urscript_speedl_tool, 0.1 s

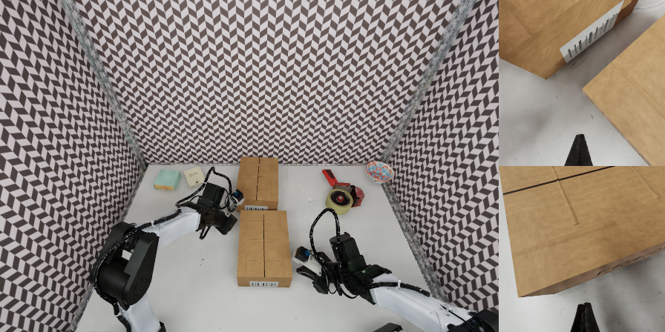R 152 793 296, -68 68 28, 38 0 93, 0. L -79 785 480, 38 84 40, 72 1 -70, 0. Camera 856, -1 72 70, 100 1 0

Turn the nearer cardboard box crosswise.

speedl(in_tool([0.001, 0.005, -0.002, 0.00, 0.00, 0.00]), a=5) # right
rq_move(255) # right
speedl(in_tool([0.000, 0.000, 0.000, 0.00, 0.00, 0.00]), a=5) # left
rq_move(253) # left
